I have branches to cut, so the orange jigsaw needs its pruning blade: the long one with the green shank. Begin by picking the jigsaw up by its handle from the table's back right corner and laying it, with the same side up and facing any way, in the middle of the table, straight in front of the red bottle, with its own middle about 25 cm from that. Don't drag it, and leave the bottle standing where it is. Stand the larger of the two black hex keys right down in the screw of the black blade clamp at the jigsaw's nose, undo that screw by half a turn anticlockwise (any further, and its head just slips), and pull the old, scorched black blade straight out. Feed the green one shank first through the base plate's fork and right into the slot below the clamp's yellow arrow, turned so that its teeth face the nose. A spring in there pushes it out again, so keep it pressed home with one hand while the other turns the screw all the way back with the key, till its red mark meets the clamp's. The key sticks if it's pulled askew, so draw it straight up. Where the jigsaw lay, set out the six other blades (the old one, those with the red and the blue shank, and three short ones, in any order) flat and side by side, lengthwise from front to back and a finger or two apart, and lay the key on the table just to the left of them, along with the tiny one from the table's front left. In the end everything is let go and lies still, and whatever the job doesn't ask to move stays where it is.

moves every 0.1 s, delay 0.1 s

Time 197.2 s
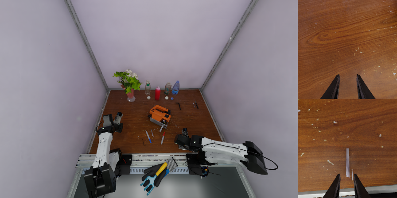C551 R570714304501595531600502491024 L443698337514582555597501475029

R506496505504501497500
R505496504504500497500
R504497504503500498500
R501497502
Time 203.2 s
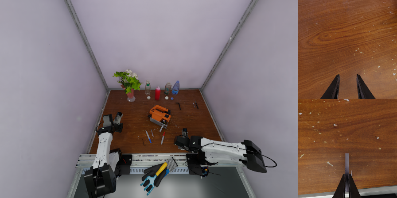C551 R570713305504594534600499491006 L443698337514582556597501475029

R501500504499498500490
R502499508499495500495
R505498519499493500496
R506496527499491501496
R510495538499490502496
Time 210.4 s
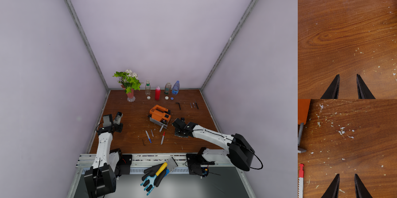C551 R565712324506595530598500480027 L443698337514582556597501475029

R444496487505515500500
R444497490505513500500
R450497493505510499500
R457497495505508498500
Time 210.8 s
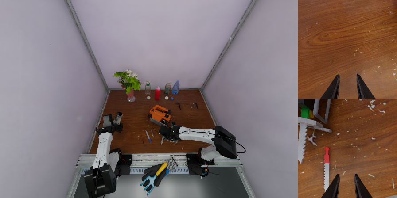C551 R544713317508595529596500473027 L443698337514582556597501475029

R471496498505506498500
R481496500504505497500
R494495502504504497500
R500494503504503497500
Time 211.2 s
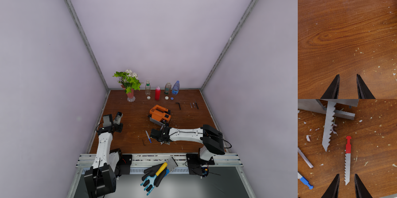C551 R532714315508595529595501470027 L443698337514582556597501475029

R504494503504502497500
R504494503504502497500
R504494503504502497500
R504494503504501497500
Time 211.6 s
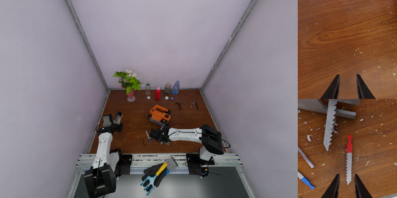C551 R532714315508595529595501469027 L443698337514582556597501475029

R503495503503501497500
R502496503503501498500
R501498502
hold
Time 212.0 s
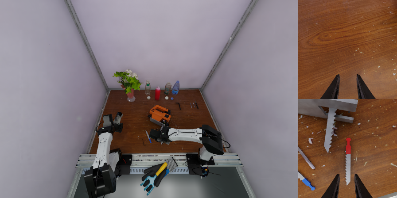C551 R533713316511594532595500468027 L443698337514582556597501475029

hold
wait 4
R497505500
R496510500500500502500
R495517500
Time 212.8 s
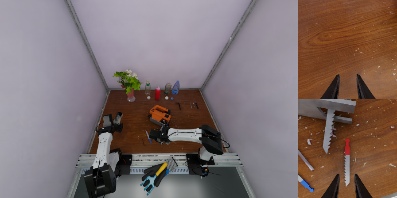C551 R533713316512594533595499468027 L443698337514582556597501475029

R495522500
R500525499
R502524498
R501518498499500501500
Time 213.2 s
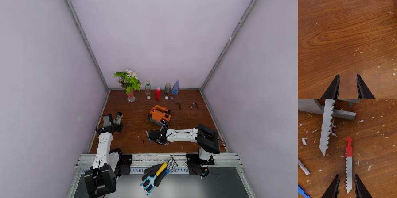C551 R532719316512594533595499468027 L443698337514582556597501475029

R501514499
R501510499
R502507498
R502506498
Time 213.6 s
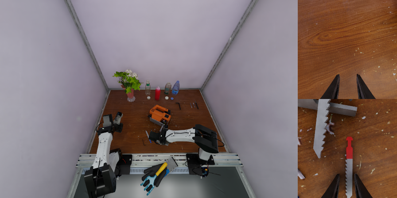C551 R532721316511594533595500468027 L443698337514582556597501475029

R503506498
R503506498499500499495
R503506498499500499495
R503505498499500499492
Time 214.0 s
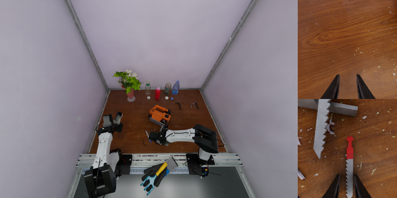C551 R532722316511594533595500468024 L443698337514582556597501475029

R502503498499500500492
R502502498499500500492
R502502498499500500493
R502502498499500500494
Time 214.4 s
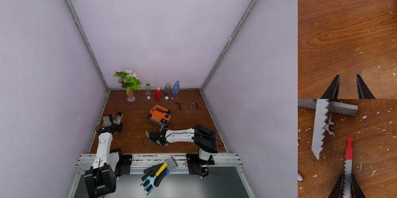C551 R532722316511594533595500468013 L443698337514582556597501475029

R502502497499500500495
R502502497498500500495
R502502497498500500495
R505492497498500498506
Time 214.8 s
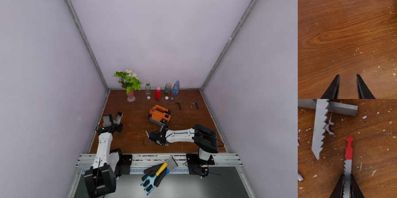C551 R532722316511594534595500468012 L443698337514582556597501475029

R507483496498500497500
R505474497498500498500
R499465499499500501500
R493467501500500503500
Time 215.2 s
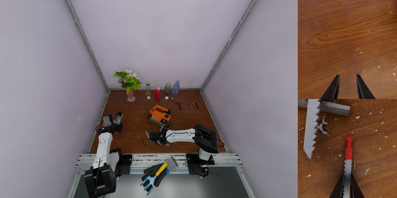C551 R535721315515594532595496468012 L443698337514582556597501475029

R493474502501500504500
R497484501
R498488501
R497488501
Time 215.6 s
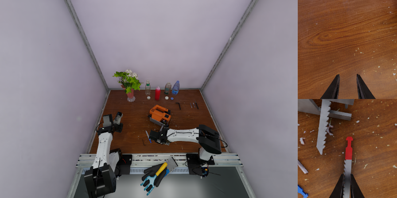C551 R534717315513594532595498468012 L443698337514582556597501475029

R497488501
R496488501
R495491502
R496495501
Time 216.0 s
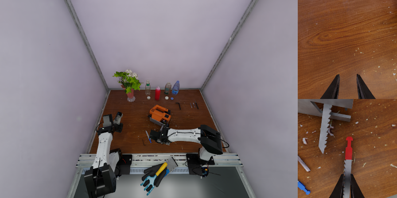C551 R533714315512594532595499468012 L443698337514582556597501475029

hold
hold
hold
hold
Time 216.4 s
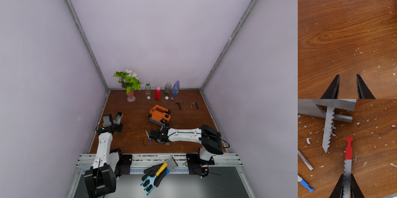C551 R533713315511594532595500468012 L443698337514582556597501475029

R503497497500500499490
R506494494
R516488493499498499490
R524483493499496499490
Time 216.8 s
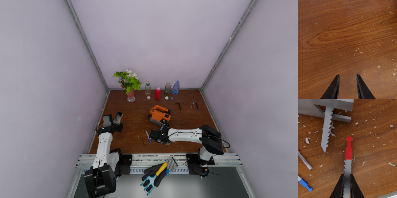C551 R534712315512594532595499468012 L443698337514582556597501475029

R542483502499492498490
R555487511499488496490
R566493529499486495490
R566496541499483496490
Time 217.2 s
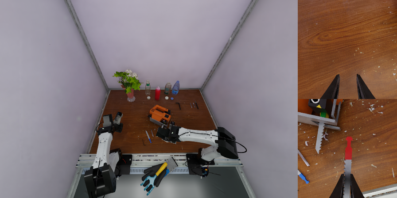C551 R545705316507594533596503472012 L443698337514582556597501475029

R562500551500481496490
R554501557500478498490
R547503563501477498490
R544504568502477499490
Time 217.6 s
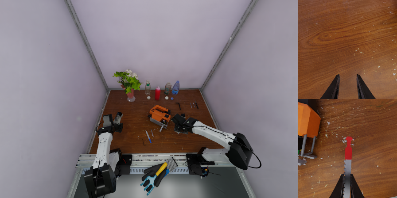C551 R569702333508594533597500478012 L443698337514582556597501475029

R541506572502477500490
R538505579502478500490
R534503585504479501490
R534504586505481502490
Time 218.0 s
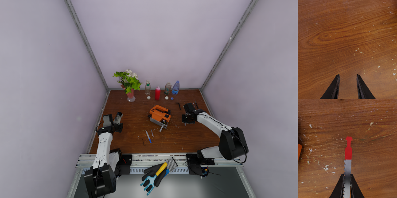C551 R586704354506595530599498488012 L443698337514582556597501475029

R533508581505484502490
R533512577504486501490
R529517571504488501490
R528520567503490501490
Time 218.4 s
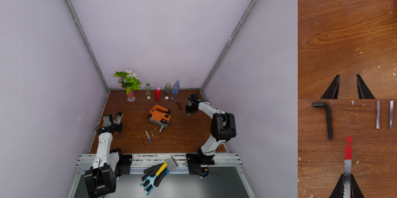C551 R599706378502595531600498497012 L443698337514582556597501475029

R527523560503492501490
R526524556503494501490
R520526544502495501490
R516528535502496501490
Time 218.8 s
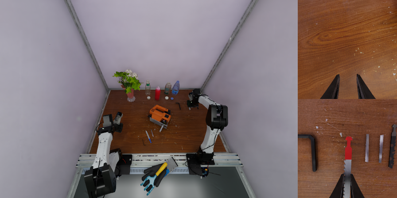C551 R608712398501594534600498502012 L443698337514582556597501475029

R509527520501497502490
R505525512501497502490
R503520509
R502516509502498501490
